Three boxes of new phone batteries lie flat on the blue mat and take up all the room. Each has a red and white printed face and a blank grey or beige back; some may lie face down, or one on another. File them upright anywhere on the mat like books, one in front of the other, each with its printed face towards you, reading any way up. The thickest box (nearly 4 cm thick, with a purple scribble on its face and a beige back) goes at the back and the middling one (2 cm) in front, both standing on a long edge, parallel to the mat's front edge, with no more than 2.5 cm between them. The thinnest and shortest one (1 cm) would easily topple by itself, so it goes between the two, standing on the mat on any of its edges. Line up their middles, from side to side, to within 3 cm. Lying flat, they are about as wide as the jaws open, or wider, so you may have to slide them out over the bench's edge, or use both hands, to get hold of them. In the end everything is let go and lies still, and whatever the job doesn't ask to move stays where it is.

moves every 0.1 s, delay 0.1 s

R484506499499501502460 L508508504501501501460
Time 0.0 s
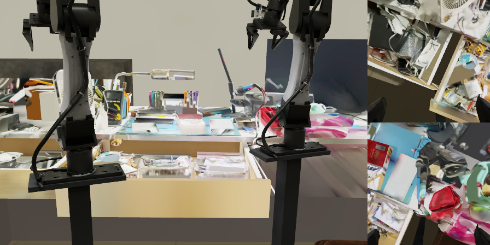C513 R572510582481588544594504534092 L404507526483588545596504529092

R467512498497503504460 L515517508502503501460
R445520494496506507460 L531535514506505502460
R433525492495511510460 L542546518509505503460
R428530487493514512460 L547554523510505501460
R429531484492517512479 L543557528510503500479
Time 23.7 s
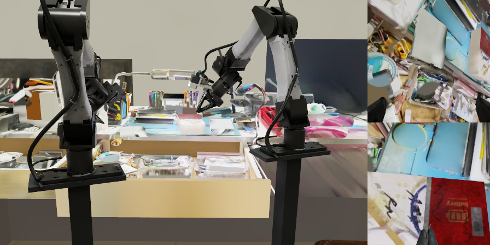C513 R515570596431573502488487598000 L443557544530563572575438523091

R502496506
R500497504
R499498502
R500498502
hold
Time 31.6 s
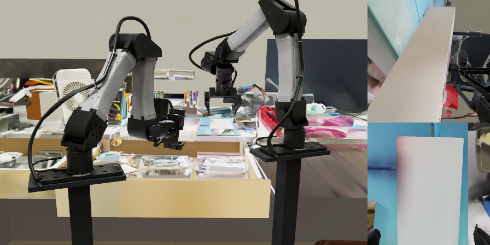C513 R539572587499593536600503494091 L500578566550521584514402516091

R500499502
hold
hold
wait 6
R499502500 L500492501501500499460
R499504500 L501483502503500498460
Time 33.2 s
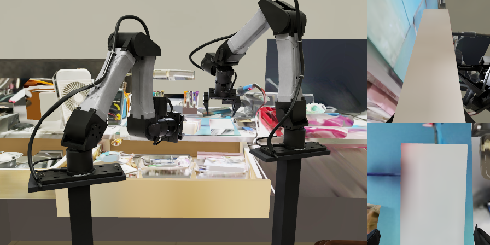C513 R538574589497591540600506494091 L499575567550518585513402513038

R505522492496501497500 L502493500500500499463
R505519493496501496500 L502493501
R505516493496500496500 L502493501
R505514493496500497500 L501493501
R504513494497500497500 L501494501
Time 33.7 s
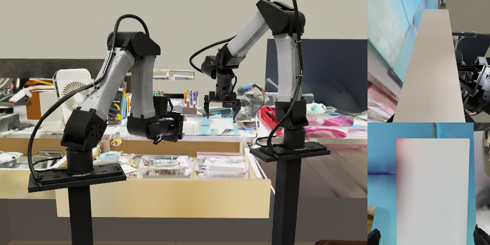C513 R538576589498592540600506493091 L499575567550519585514402514038

R504513494497500497500 L501494501
R504513494497500497500 L501495501
R504511495497500497500 L500495501
R502507497 L500495501
R500503498 L500496501
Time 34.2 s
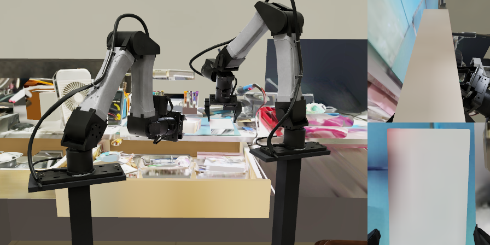C513 R539579588499593538600503493091 L499575567550519585513402514038

L500497500
hold
hold
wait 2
L497494502502500499490
L494489504503500499490
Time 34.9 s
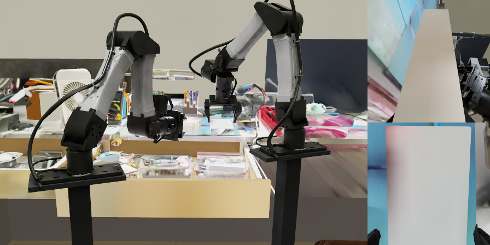C513 R539579587500593538600503493091 L500574567550518585512402513038

L487480507504501500490
L480473511506502501490
L475477509504511519490
L474487505502521537490
R501501500 L474485499509534547490
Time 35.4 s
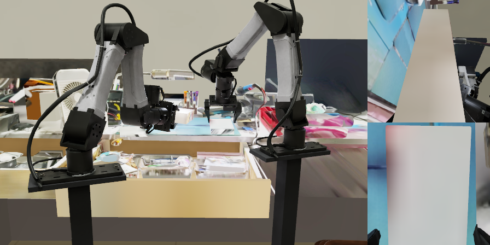C513 R539579587500593538600503493091 L491567571549523584521403514038

R501502500 L478475499518546548490
R500504500 L485471499526558543490
R500505500 L488472497531566538490
R499506501 L493478495536570527490
R498506502 L497481495538572518490
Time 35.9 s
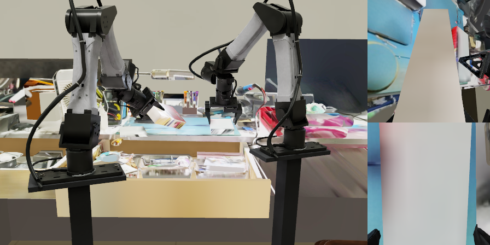C513 R540581587501593536600502493091 L478564572563552557568427492038

R498507502 L500489499542570509490
R499508501 L500497502544568503490
R498506501 L503502510553565496490
R498505502 L506504519561563491490
R498504502 L510507526567556487490
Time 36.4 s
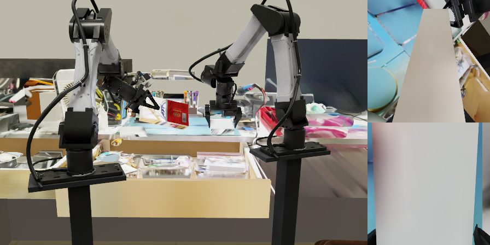C513 R540584586501593536600502493091 L476561570583554514545451425038

R498502502 L513511530570550484490
R499501502 L511510523557537485490
R498499502 L508507515542525486490
R498499503 L506502507526514489490
R498499503 L504499504513507491490
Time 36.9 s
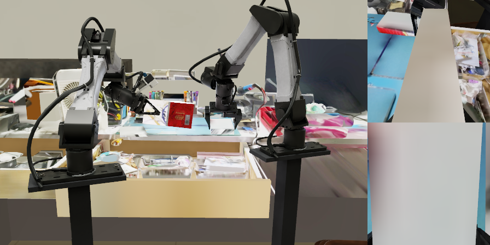C513 R540585586501593536600502493091 L478564576591542499499501400038

R498499503 L503500503505503492490
R499499502 L503502502501502492490
R499499501 L503504501499501493490
L502504500498500494490
L501502500498500496490
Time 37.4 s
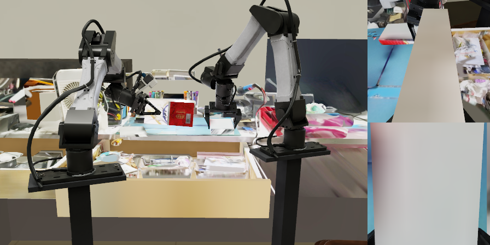C513 R539585587500593537600502493091 L479564576592539499494510401038

L500500500498500497490
hold
hold
hold
hold
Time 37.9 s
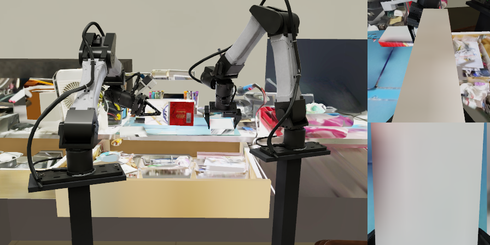C513 R539585587500593537600502493091 L479564576594535498495509401038

R500499501500500500460
R500499500500500500460
R500499500500500500460
R500500500500500500460
R500500501500500500460
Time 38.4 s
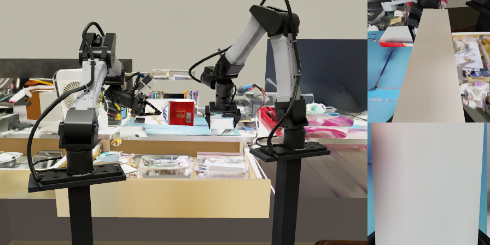C513 R539585587500593537600502493086 L479564576594535498495509401038

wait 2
R499491498
R498482496
R496471488501497501490
R493462482502495502490
R491459468504488504490
R493462453504483505490
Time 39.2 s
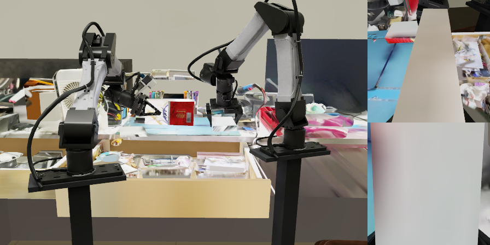C513 R540581581503594534600499496086 L479564576594535498495509401038

R501472441502479503490
R505480439501477502490
R508490449497472500490
R509496457493467498490
R506502471486456496490
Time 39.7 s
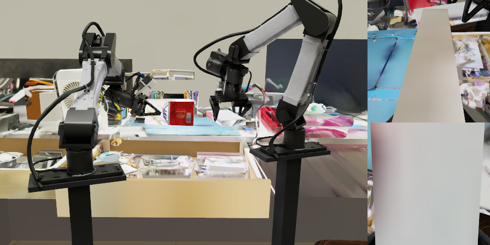C513 R541570559491593535598501522086 L479564576594535498495509401038

R502504479481445497490
R497501487481438504490 L506502503
R489493491482434512490 L512504505500499501490
R481483497487435523490 L526507509
R478479499490437531490 L539509508497498501490
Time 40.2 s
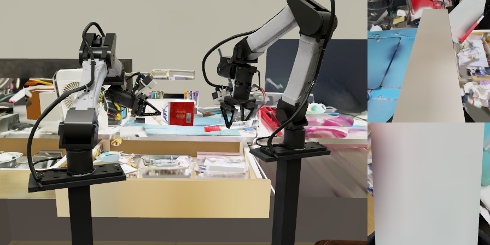C513 R548574552487599502572508569086 L479564578594535500495511401038

R479478501495449531490 L547510503492498501490
R479479502499460529490 L546508501488497501490
R482481502502474523490 L537506503488496500490
R485484502502484516490 L531510505487496500490
R488486502501492512490 L526515503487497501490
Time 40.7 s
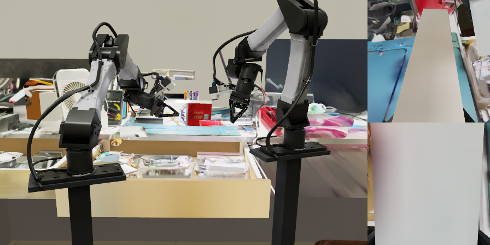C513 R544572553467592478518529594086 L496566584594535502496516401038

R489488504501496509490 L524518504490498501490
R490488504500498508490 L517512504495499501490
R491489504500498507490 L510506503
R493491503500499506490 L506504502
R495495501500499504490 L505505501
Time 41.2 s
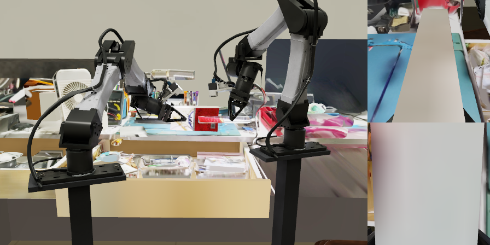C513 R542569553463590477511529595086 L502572585593536500498506400038

R498497500 L505505501
R499498501 L505505500
L505505500
L505505500
L505505500
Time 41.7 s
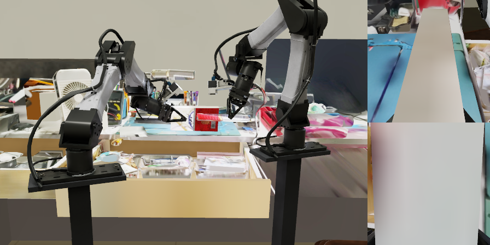C513 R541568554460589476509530595086 L502572586594535500498506400038

L505504500
L504504499
L503504499
L503504499
L502504499
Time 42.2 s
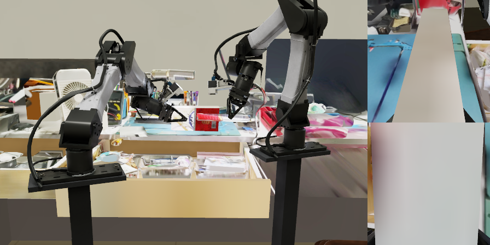C513 R541568554460589476509530595086 L503572586594535501498506400038

L502504499
L502504499
L502504499
L501504499
L501504499
L500504499
L498502500
L497502501
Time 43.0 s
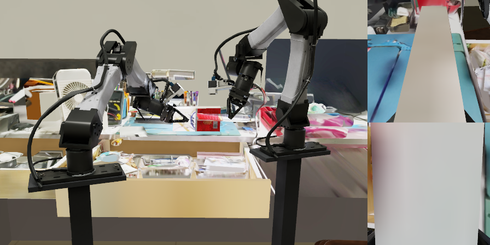C513 R541568554460589476509530595086 L504573585593536500498506400037

L497502501
L497501501
L497502501
L497501501
L497501501
L498501501
L498501501
L498501501499499500537
L498501500499499500537
L498500500500500500529
L500494499
L501491498
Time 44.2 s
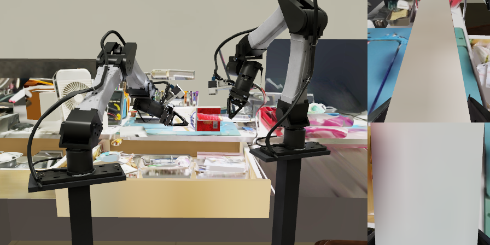C513 R541568554461589476509529595086 L504575586592538501499506400073

L501491498
L501492498
L502492498
L501492499
L501493499
L501494500
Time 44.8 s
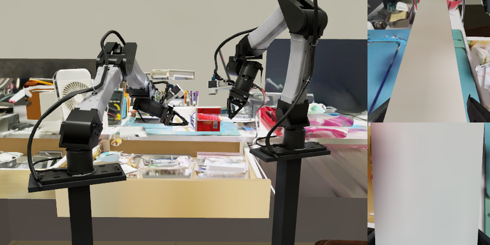C513 R541568554461589476509529595086 L504575585593537500498505400073

L493494501
L485493501
L473491503502499500500
L462488507504497499500
L458485509505494500500
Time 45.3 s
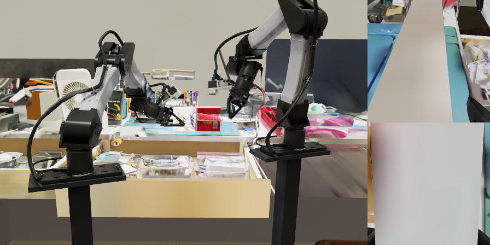C513 R541568554461589476509529595086 L499576583593537498498499400073

L458484506504492500500
L474485495492482501500
L489487490481472502500
L498486475462463499500
L504486467449458494500
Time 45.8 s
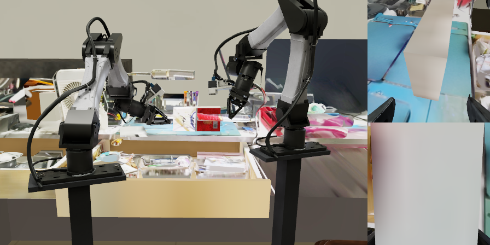C513 R541568554461589476509529595086 L486572582592536517518499402073

L510487457441457487500
L514488452437457482500
L519485446435461475481
L522481443436465469481
L525480441436470467491
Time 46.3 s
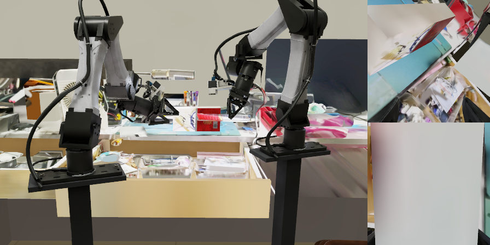C513 R541568554461589476509529595086 L492565563588535532548440436059

L528481439434473466500
L534487447439469468500
L538492458444463472500
L532501485459453478500
L521504513475443484500
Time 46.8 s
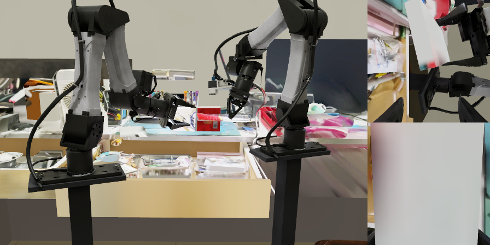C513 R541568554461589476509529595086 L508559536590526536528404500055

L507505531488444489500
L496510536494448492500
L492510540497461496500
L496503540499473496500
L501499538501483497500
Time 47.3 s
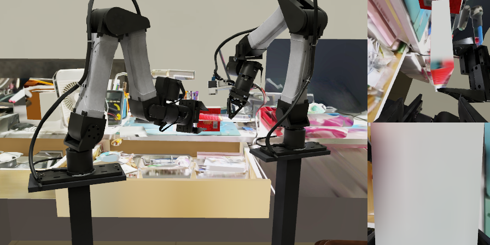C513 R541568554461589476509529595086 L516562537569526568513404524055

L506503532501489498500
L506505526500492499500
L504505522500493499500
L499502517500493499500
L497502514500493499500
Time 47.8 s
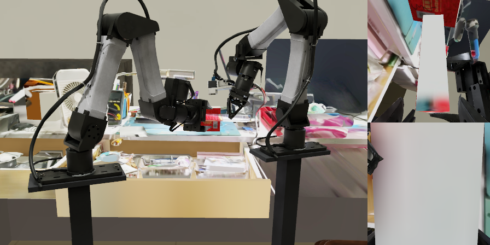C513 R541568554461589476509529595086 L520563546563524574509403524055

L495502512500493500500
L495502511500493500500
L495502511500494500500
L495501511500494499500
L496501508500495499500
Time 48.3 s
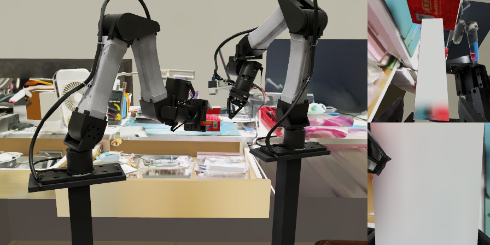C513 R541568554461589476509529595086 L520563547562524575509403524055

L497501505500496500500
L499499503
hold
hold
hold
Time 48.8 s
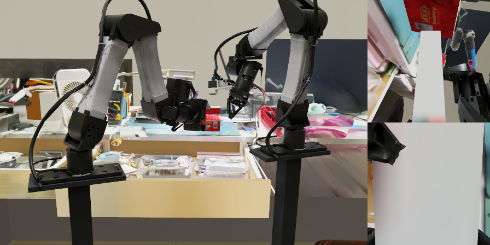C513 R541568554461589476509529595086 L519563549558524578507403524055

hold
hold
L501500499500501500460
L501500499500501500460
L501500499500501500467
L501500499500501499480
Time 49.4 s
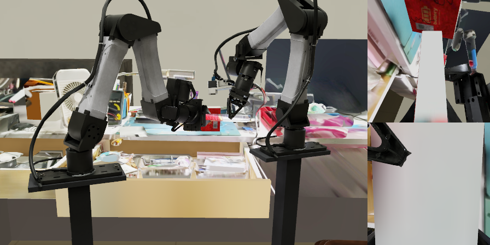C513 R541568554461589476509529595086 L519563549558524578508403524020

L501500499500501499481
L501500499500501500481
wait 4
R500500500500500500514
R500500500500500500506
R500500500500500500505
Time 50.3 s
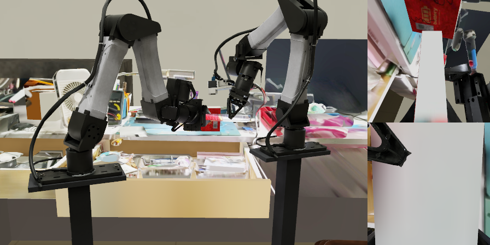C513 R541568554461589476510529595088 L519564549558524578508403524020

hold
L499498500
L499498501
L499498500
L499498500
R503493501 L499498500
R506486503 L499498501
R508479505
